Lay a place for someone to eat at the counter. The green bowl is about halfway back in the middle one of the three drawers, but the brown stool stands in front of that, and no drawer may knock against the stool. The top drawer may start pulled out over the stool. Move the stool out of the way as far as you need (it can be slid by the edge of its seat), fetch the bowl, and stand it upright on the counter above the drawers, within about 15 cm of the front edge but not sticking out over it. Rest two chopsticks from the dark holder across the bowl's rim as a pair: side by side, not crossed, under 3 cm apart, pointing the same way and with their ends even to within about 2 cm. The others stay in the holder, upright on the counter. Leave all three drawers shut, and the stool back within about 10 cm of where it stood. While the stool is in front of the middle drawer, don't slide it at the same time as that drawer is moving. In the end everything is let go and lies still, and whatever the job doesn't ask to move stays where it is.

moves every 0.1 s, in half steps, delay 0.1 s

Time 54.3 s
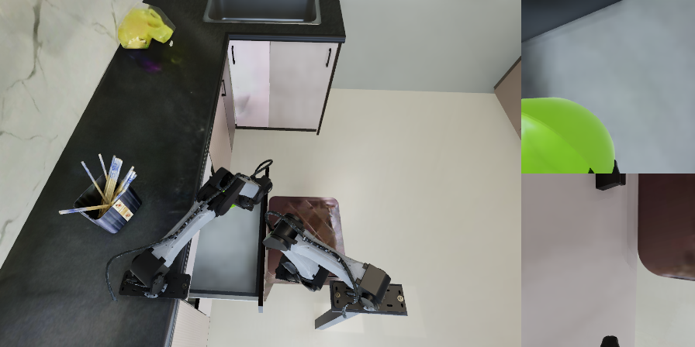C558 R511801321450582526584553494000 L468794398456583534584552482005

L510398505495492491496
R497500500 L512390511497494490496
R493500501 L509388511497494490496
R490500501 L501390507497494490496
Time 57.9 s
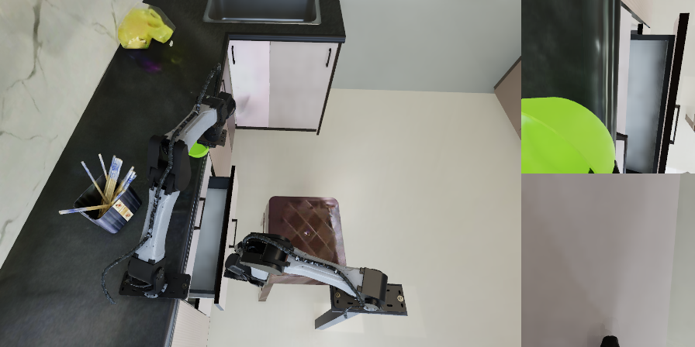C558 R455806324440577523578563494000 L442714415467593519594534499005

R374466512505502527500 L439500505500508506496
R384466511505502525500 L450510506503508503496
R395468512505502522500 L457516508505508503496
R422468510504502517500 L472500510507506502496
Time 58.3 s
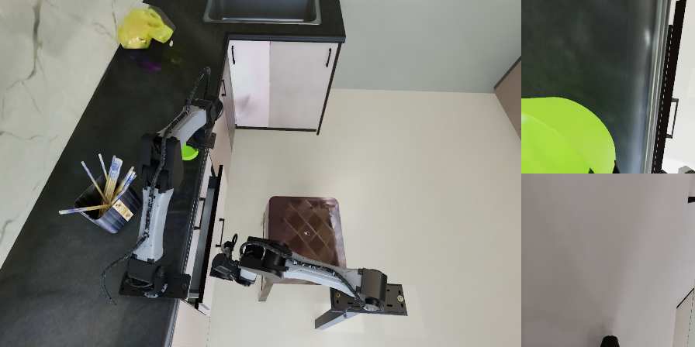C558 R443806325436573523574567494000 L434719414465593515593535497005

R431470508504504515500 L485492513508506501496
R438474508503504513500 L493488514510506499496
R447480503503504510500 L495492507507506499496
R450482503503504510500 L495494504504504499496
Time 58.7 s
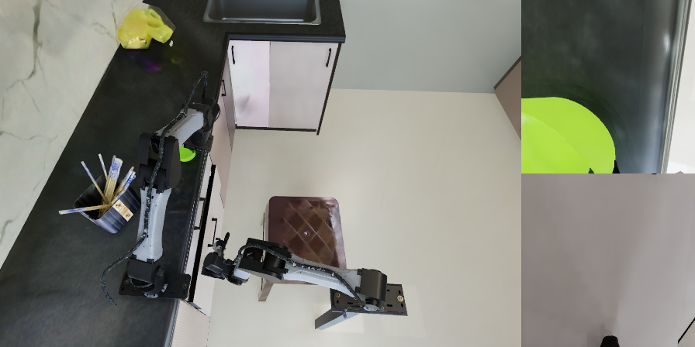C558 R435804326434571523572569495000 L432722415465592517593537496005

R454482502503504510500 L497496503
R456482503503502510500 L496498501
R457482502503502510500 L496500498
R460482502503502510500 L496500498
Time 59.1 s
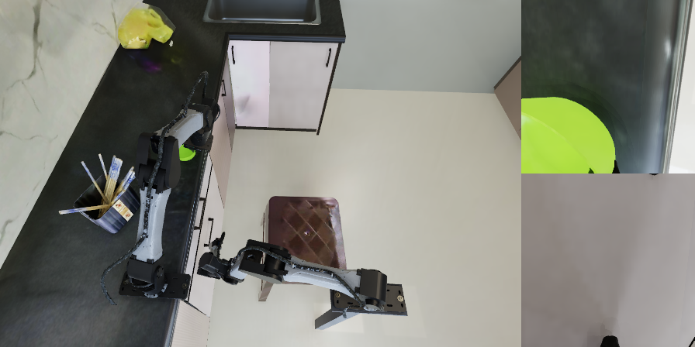C558 R431804326434571524572569494000 L432722415464591519593537497005

R462482501503502510500
R456478500505502512500
R455474499504502515500
R455468499506500516500
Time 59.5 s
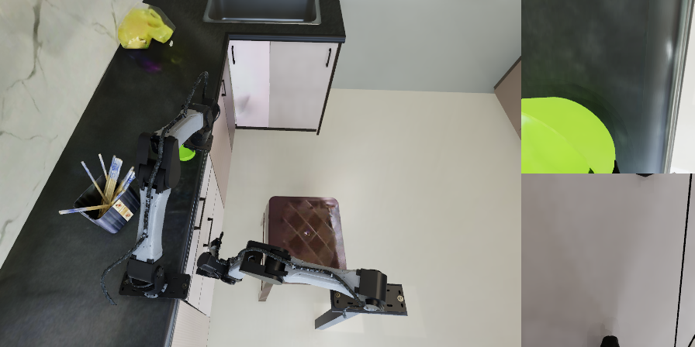C558 R431806327436573524574567493000 L431722415464591519593537497005

R453464497504500517500
R455462496505498519500
R455460496505498519500
R455460496504498520500
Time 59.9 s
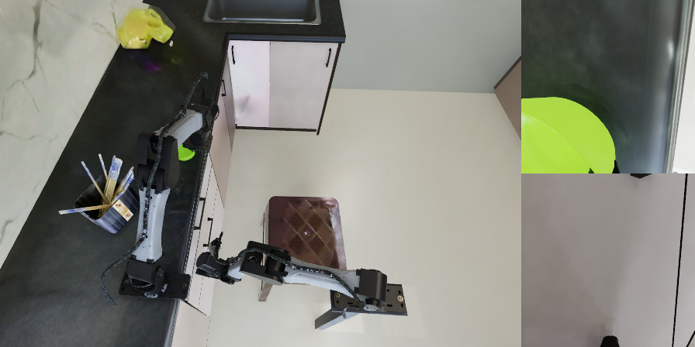C558 R431807327437574524575566493000 L431722416465591520593537496005

R455460496504498520500 L502502496
R455460496504498520500 L502502496
R455460496504498520500
R455460496504498520500
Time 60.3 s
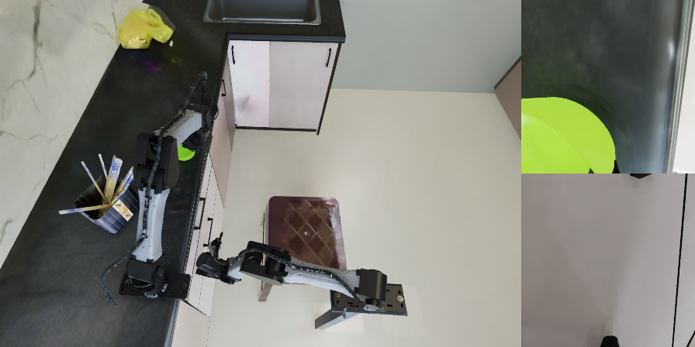C558 R431807327437574525575566493000 L431722416465592520593536496005

R455460496504498520500
R455460496504498520500 L500504497
R455460496504498520500 L500510497
R466456500505498519500 L500512497
R474454503504498517500 L500512497
R500448513506500516500 L500512497498500501522
R525442521506500510500 L500514497497500500522
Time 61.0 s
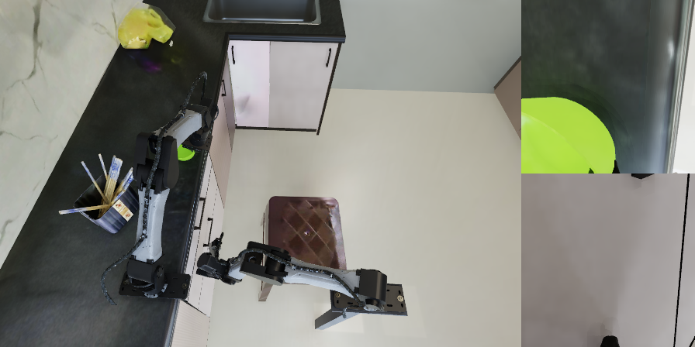C558 R431807327436572525573568493000 L431722415466592520593536496007

R543438532507502505500 L505500496498500501517
R546436539508502504500 L508482501
R553440550508504504500 L516454497
R561448548508504501500 L526426494
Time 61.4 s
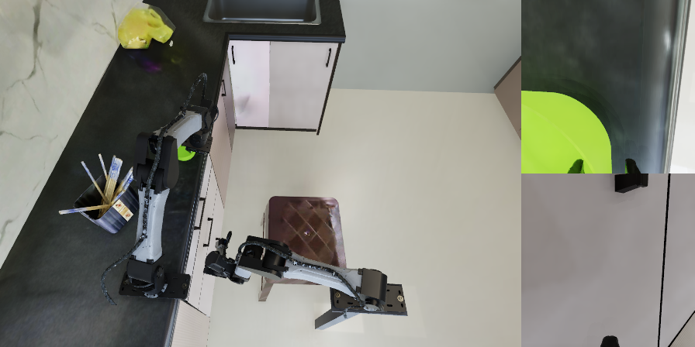C558 R441801329436572526573568494000 L431723414466592518593535495026

R565454542507502499500 L517402489504500502508
R566456538506502498500 L510388478504502502508
R539462530 L500408479
R536460530506500500514 L488404476504502502500
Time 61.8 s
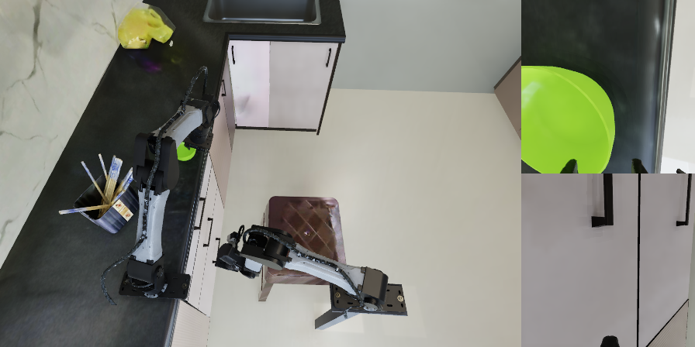C558 R452798333438573529575566493000 L433714412466593517593535494033

R540462529506500498505 L477406475501504502500
R542468522 L478416477
R546468527502504496500 L468414472501506502500
R549468527502508496507 L457410468500508503500
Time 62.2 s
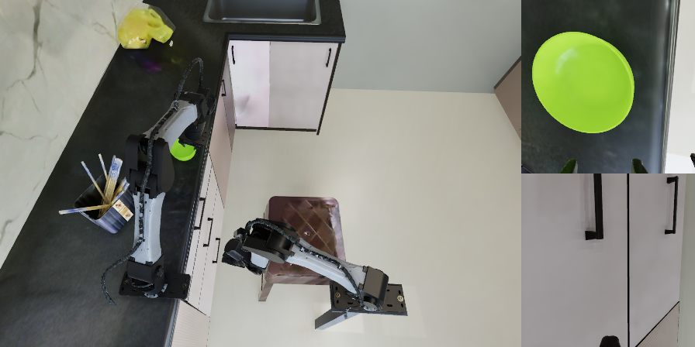C558 R458794336439574530576565493001 L431705407466593516593535492033

R551470523500508494507 L456416469500508503500
R552470524499510496510 L449420462495510504500
R555470525498514494508 L447428456494510505500
R553472523498516494500 L449436454491512505500
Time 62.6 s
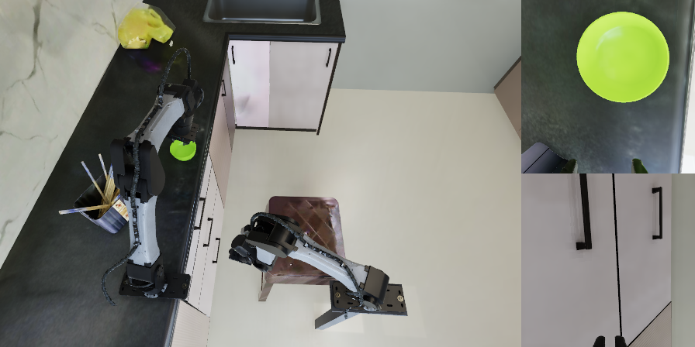C558 R466791338443575532577563489010 L424694403467593517593535490034

R556472523496520493510 L446436451494512505500
R560472525494524492510 L444434453494514505500
R562474524494524492506 L449438454494514505500
R570474527492528491510 L447438456497518505500
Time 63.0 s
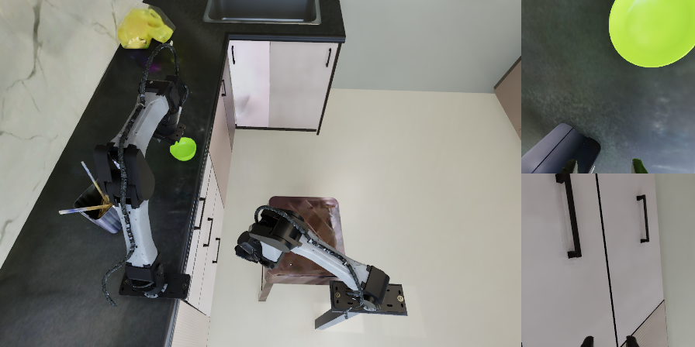C558 R473788340447578533577561482021 L415686397466593514592536485034

R576478525493530488510 L443440451495520507500
R569482520493526488506 L454448458497518505500
R576482519490528485511 L450450456497520505500
R586482519489532483510 L447454453495524507500
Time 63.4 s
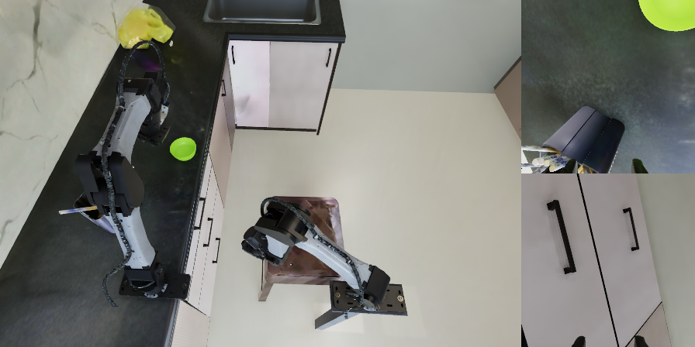C558 R481784343452580536576558471036 L406678389465593514590537477034

R577488514490526485505 L461466463495520507500
R581488515490528485510 L455464462495522507500
R588488515489530483510 L450468456491524508500
R579490510489526483506 L459474464492520506500
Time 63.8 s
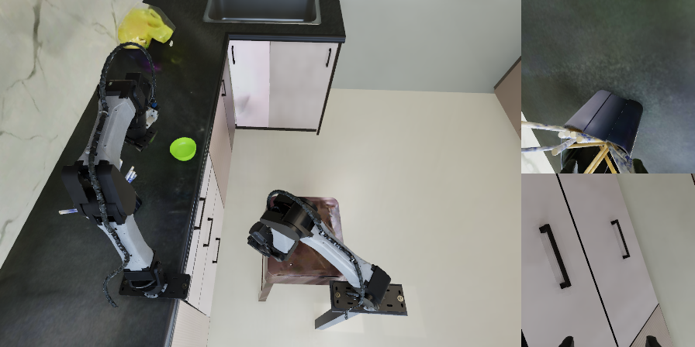C558 R489781346459583538574555461047 L399675383465593513587537469034

R583486514489528483511 L451474457492522506500
R588484512489530483511 L452476452490526506500
R581490503489524483506 L462482461491522505500
R588490505487528482510 L455482459490524506500
